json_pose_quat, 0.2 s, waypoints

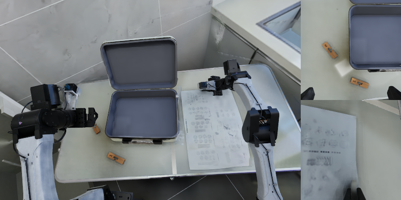R 577 -132 31, 22 67 -70, 92 10 39, 9. L 275 358 309, 48 1 -88, 3 -100 1, 95. Camera 18 -3 874, 50 17 -85, 9 -99 -14
{"right": {"position": [0.577, -0.132, 0.031], "rotation": [0.128, -0.566, -0.729, -0.363], "gripper": 0.009}, "left": {"position": [0.275, 0.358, 0.309], "rotation": [0.000, -0.968, -0.014, -0.250], "gripper": 0.095}}

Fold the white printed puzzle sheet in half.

{"right": {"position": [0.587, -0.129, 0.039], "rotation": [0.103, -0.552, -0.732, -0.386], "gripper": 0.000}}
